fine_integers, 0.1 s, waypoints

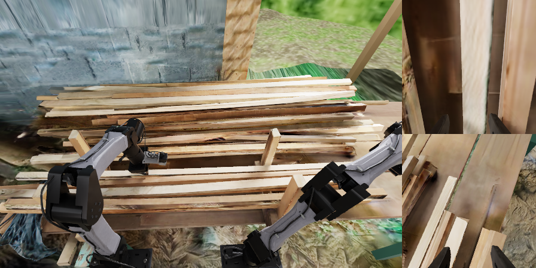R 213 -703 246, 21 -53 -82, -93 -37 1, 45. L 320 165 100, 8 -15 -98, -100 0 -8, 43. Camera -122 -49 807, 66 -3 -75, -4 -100 0
21288,-70320,24607,22466,-15126,6976,4523,31990,16513,10006,21667,-21915,2597,4284

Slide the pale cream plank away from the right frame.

21276,-70293,24626,22542,-15147,7027,4477,31880,16711,8914,21584,-21770,2016,4348
